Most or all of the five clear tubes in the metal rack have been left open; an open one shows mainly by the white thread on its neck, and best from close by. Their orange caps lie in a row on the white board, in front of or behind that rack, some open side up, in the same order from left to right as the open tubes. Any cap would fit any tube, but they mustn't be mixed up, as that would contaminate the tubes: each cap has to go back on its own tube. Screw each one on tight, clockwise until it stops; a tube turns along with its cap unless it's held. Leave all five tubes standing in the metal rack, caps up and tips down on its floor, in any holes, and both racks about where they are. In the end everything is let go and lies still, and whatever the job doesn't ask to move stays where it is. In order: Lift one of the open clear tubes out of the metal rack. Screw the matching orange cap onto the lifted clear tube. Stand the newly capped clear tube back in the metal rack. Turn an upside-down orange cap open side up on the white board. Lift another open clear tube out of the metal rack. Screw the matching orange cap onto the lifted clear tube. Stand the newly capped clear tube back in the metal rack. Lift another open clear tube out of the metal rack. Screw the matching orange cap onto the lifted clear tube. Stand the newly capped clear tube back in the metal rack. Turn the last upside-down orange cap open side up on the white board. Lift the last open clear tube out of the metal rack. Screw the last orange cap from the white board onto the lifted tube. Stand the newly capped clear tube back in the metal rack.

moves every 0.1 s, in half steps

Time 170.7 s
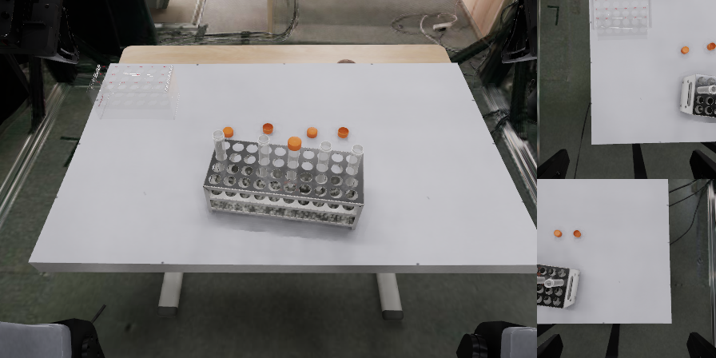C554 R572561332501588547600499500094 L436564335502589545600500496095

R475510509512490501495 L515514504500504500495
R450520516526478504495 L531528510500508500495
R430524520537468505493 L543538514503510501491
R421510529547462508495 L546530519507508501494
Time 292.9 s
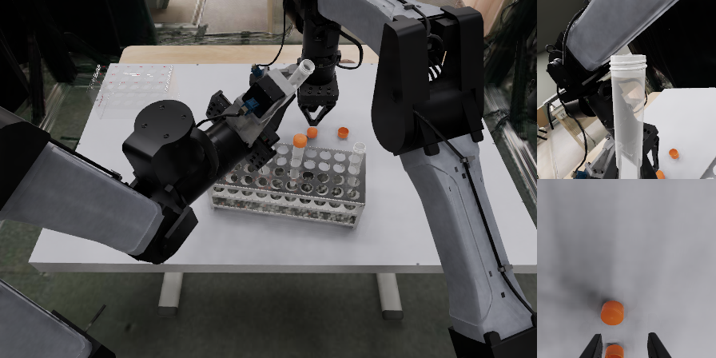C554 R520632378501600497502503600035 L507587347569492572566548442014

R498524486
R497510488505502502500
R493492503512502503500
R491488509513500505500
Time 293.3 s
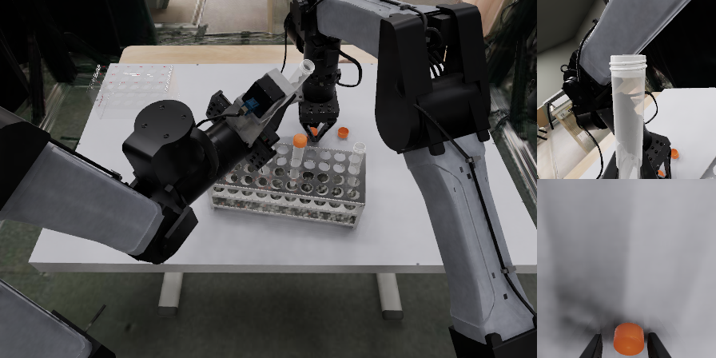C554 R521638375502600494502506600035 L507587347569492572566548442014

R492496506510500502500
R493502503507500501500
R493500503505500502500
R494500501
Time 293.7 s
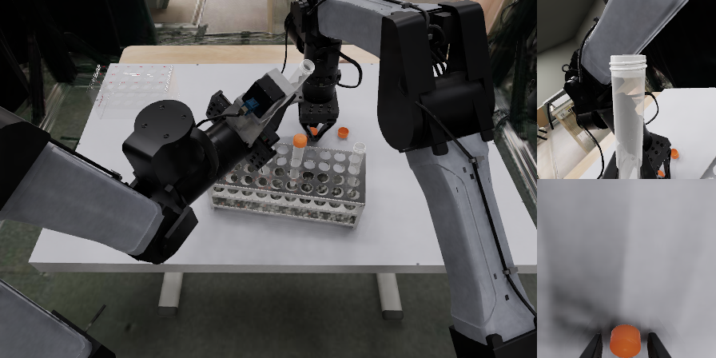C554 R521639376501600497502503600035 L507587347569492572566548442014

R494500501
R495500498
R495500498503502501493
R495500498503502501493
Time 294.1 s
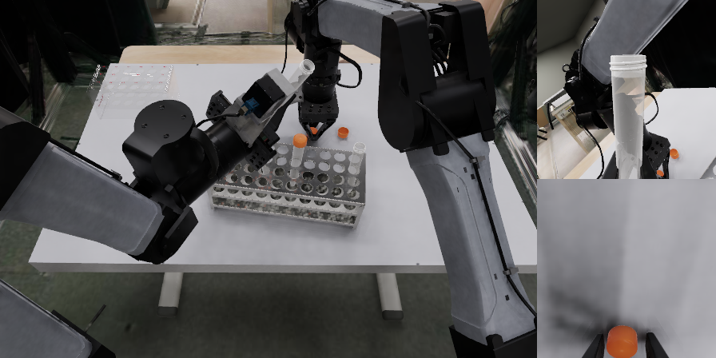C554 R520639376501600498502502600033 L507587347569492572566548442014

R494500496502500499486
R495498494500500500486
R496498491497500499486
R499498492497500499488
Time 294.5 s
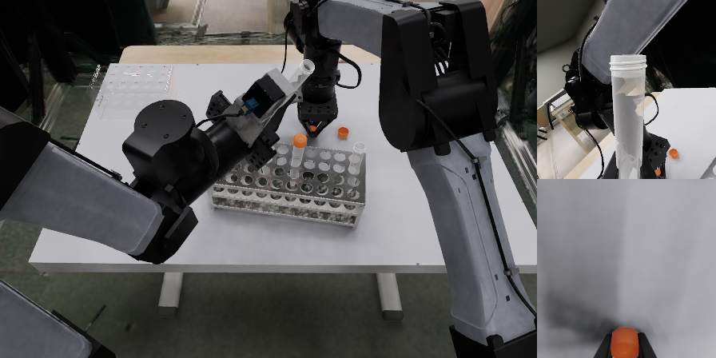C554 R520639377501600499502501600020 L507587347569492572566548442014

R499498492497500499493
R499498494497500499493
R499472494498500501493
R499444494
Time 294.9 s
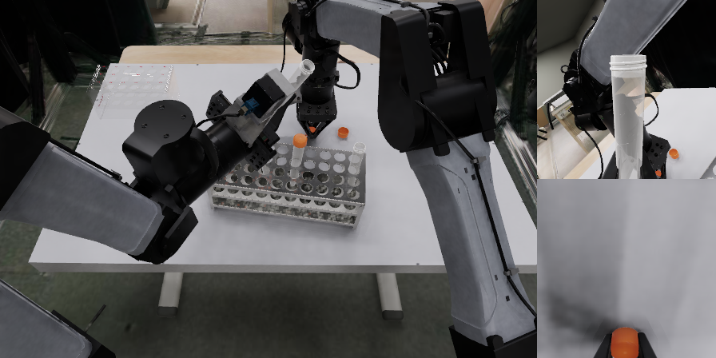C554 R520638375501600498502502600020 L507587347569492572566548442014

R495404485504488505490
R488368483514476511490
R483346472520464515490
R482340464523456518490
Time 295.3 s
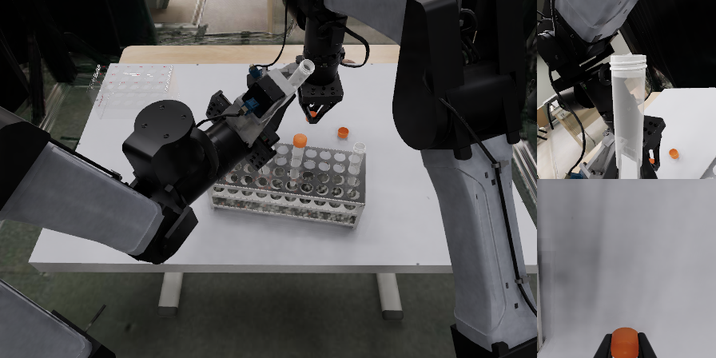C554 R518621372497600503492497600020 L507587347569492572566548442014

R482354455523452516490
R483372453520452515490
R484384448519452513490
R483386446520450515490
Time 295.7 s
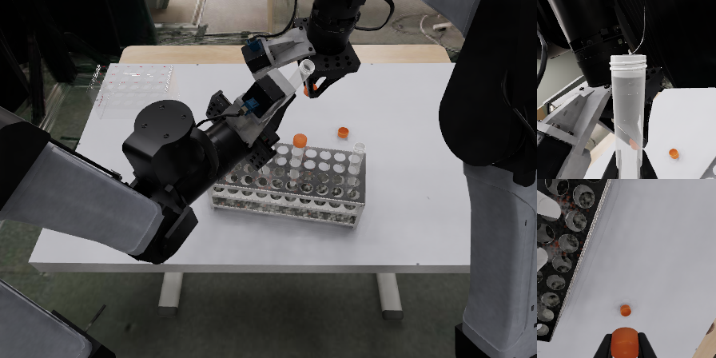C554 R515600363488599512471485594020 L507587347569492572566548442014

R485388441522450514490
R487386440522450514490
R488392438524450514490
R489396435524450514490
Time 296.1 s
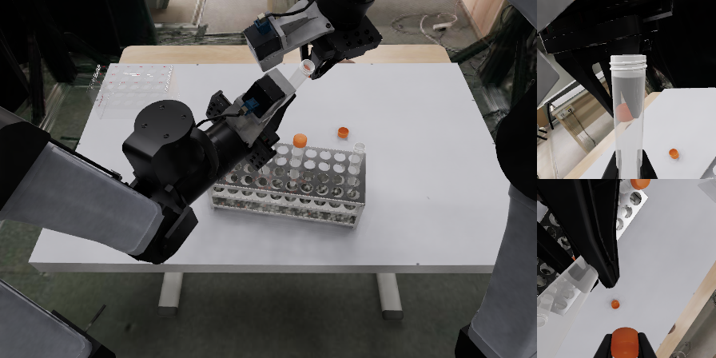C554 R513583353477596518451473583020 L507587347569492572566548442014

R491404430525450511490
R494408428525452511490
R495434443521460508490
R495460463516470506490
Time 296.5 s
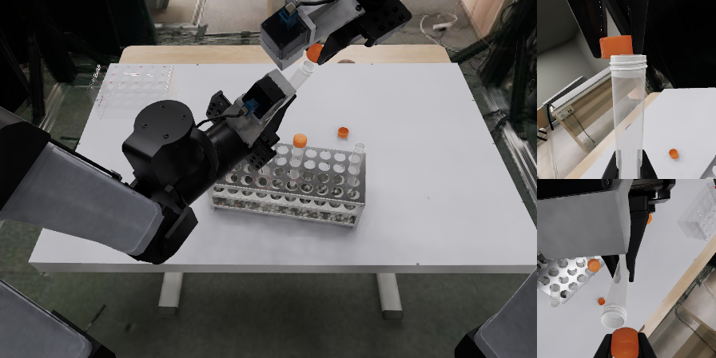C554 R513570343469592524438462569020 L507587347569492572566548442014

R492482477509476505490
R490492487509482505490
R492488492509484505490
R492480492514486507490
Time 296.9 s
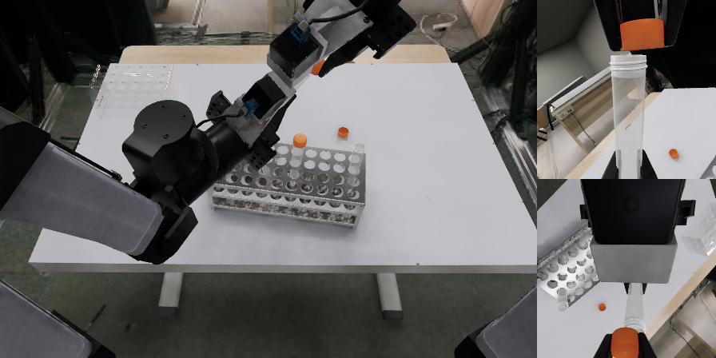C554 R512570338467592520432462562020 L507587347569492572566548442014

R492472497514488507490
R492478501512490508490
R492480508511494506490
R494486511509496505490
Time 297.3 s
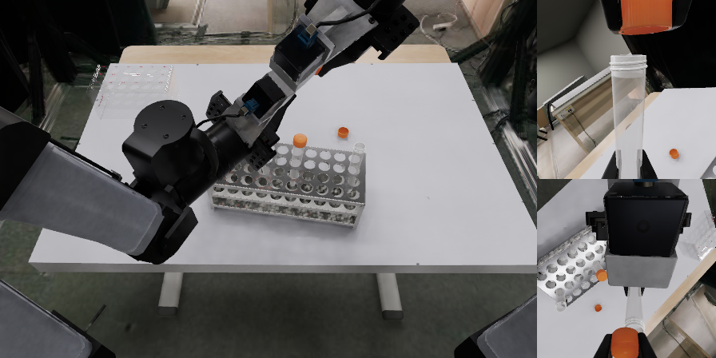C554 R512569336465591521430459559020 L507587347569492572566548442014

R494486511509496505490
R494486511509498505490
R494486511509498505490
R496486511508498503490
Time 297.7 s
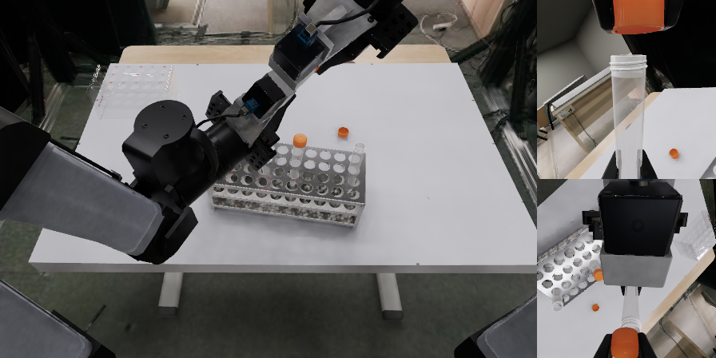C554 R512569337464591522430458558020 L507587347569492572566548442014

R499488507506498504490
R500490504
R500492504
R502494504
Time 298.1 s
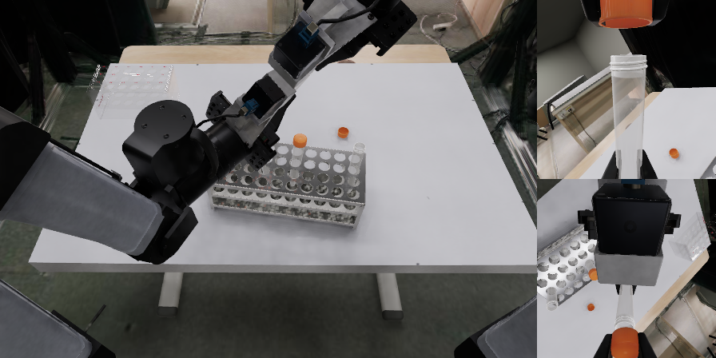C554 R511568337463590523430456556020 L507587347569492572566548442014

R502496504
hold
hold
hold
hold
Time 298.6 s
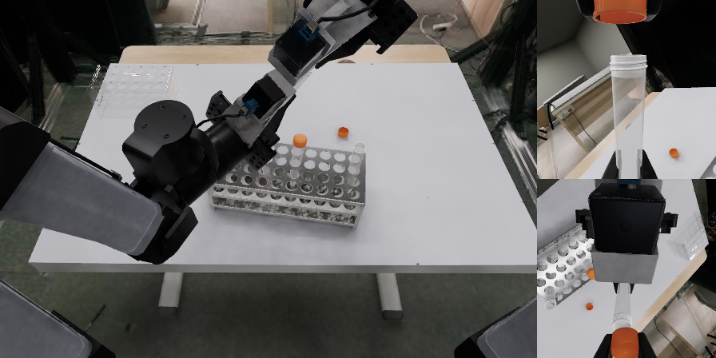C554 R511567337462589524430455556020 L507587347569492572566548442014

hold
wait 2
L497492499
L497484499
L499484498
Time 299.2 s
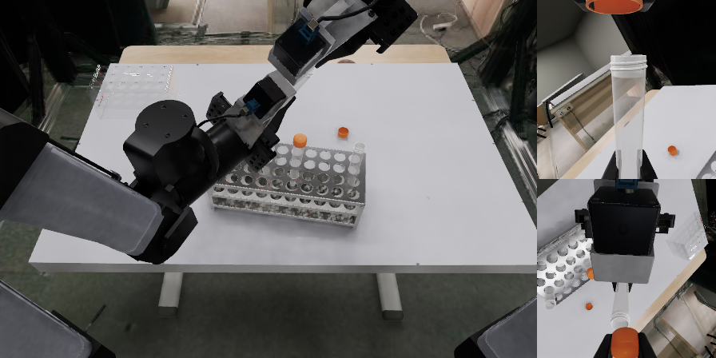C554 R511567337462589524430455555020 L507588347569494572566548441014

L499478498
L503472497
L506466495
L508460492
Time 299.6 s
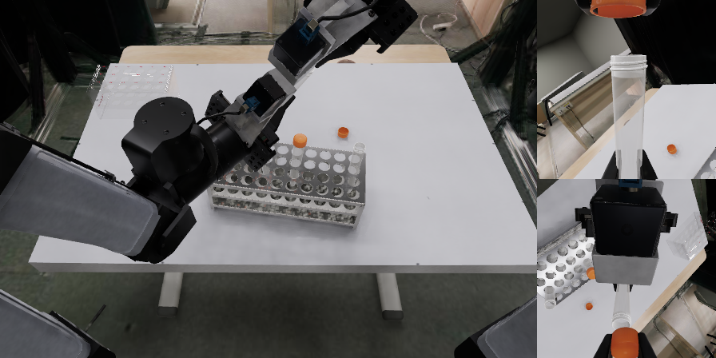C554 R511567337462589524430455556020 L507587347569495572565547441014

L508458494505500496490
L508466494
L508470494
L508468494
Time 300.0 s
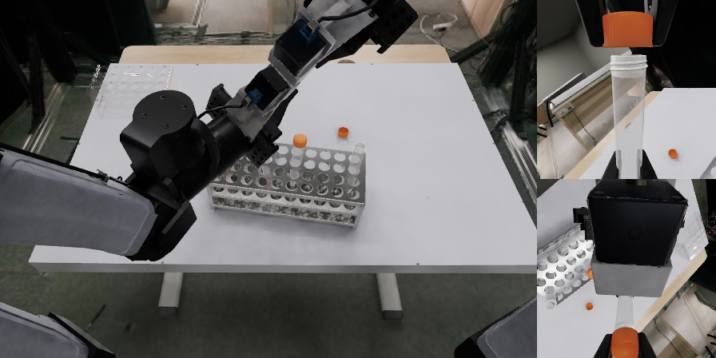C554 R511567337462589524430455556020 L508584347569494573566548442014

L510468493
L506470495
L505472496505502498490
L505472496507502497490
